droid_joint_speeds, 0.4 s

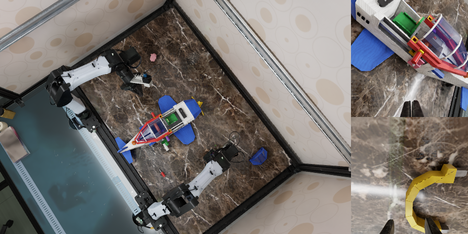R joints 3 122 91 -58 1 -5, 400 -289 41, -1 0 -100, 12 -99 0, 33. L joints -1 93 74 -67 47 48, 297 176 186, 2 -74 -67, -79 -43 44, 2. Camera 262 -157 1346, 9 12 -99, 81 -59 0

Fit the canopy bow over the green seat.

[0.01, 0.04, -0.05, 0.10, 0.00, 0.01, 0.65, 0.00, 0.00, 0.00, 0.00, 0.00, 0.00, 0.98]
